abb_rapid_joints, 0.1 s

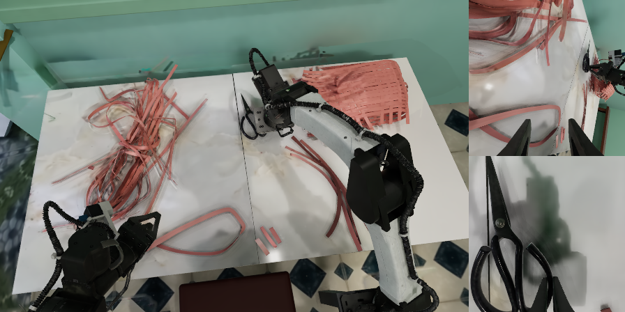R joints 23 138 115 -49 5 18, 504 -112 29, 32 5 -95, 7 -100 -2, 6. L joints -17 40 20 -18 12 -63, 235 203 115, 67 -42 -61, 34 -56 76, 40. Camera 92 33 763, 40 -5 -92, -11 -99 0
T_ROB_R: MoveAbsJ [22.9,137.9,114.9,-48.7,4.8,18.4], vmax, fine, tool0;
T_ROB_R: g_MoveTo 6.4;
T_ROB_L: MoveAbsJ [-16.7,40.3,20.1,-18.4,11.9,-63.2], vmax, fine, tool0;
T_ROB_L: g_MoveTo 39.8;

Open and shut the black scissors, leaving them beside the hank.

T_ROB_R: MoveAbsJ [23.2,139.1,114.6,-48.0,6.7,19.8], vmax, fine, tool0;
T_ROB_R: g_MoveTo 0.0;
T_ROB_L: MoveAbsJ [-16.7,40.4,20.5,-18.5,11.8,-63.3], vmax, fine, tool0;
T_ROB_L: g_MoveTo 39.7;
